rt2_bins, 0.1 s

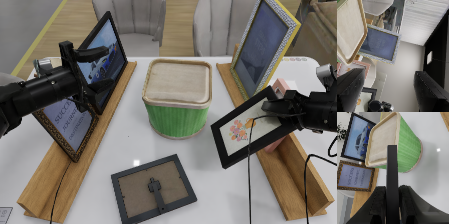R 382 -224 284, 63 58 -52, 3 -68 -73, 13. L 445 148 357, 70 -70 -15, 21 0 98, 59. Camera 3 6 706, 67 1 -75, 0 -100 -1

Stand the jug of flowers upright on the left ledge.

0 133 137 132 139 130 126 255 128 128 128 128 128 128 69
